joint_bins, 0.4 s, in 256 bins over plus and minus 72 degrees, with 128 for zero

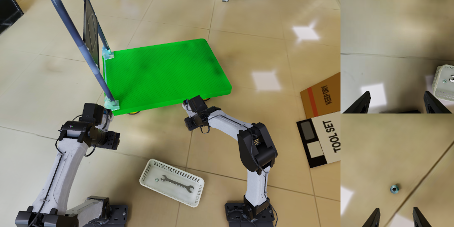R joints 28 115 82 -31 1 0, 423 -87 62, 39 19 -90, 46 -89 1, 46. L joints -6 69 71 -73 2 3, 249 279 212, 32 -6 -94, -17 -99 1, 74. Camera -98 38 931, 56 -2 -83, -2 -100 1

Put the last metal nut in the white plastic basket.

128 128 128 128 128 128 127 128 128 128 128 128 128 199
